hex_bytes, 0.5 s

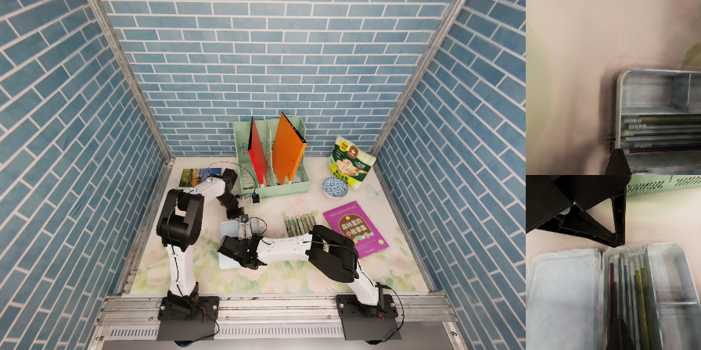R -67 842 372, -12 68 72, 99 6 12, 0. L -79 846 461, 40 91 -8, 18 -16 -97, 0. Camera 885, 1 77 64, 100 -1 0

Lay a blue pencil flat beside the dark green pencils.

74D7FE6CC88957D82FD5C8017FF8007F87FC812FFF
